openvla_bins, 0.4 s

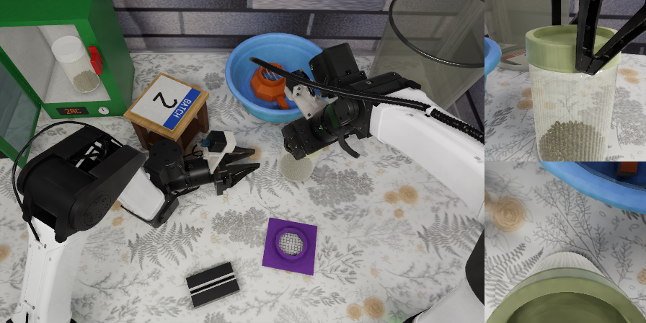R 128 -48 696, -21 15 96, 87 -43 26, 81. L 20 -4 727, 96 -22 17, 28 84 -47, 32. Camera 709, 2 -49 -87

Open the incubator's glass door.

128 128 128 128 128 128 136 133 127 134 129 130 128 86
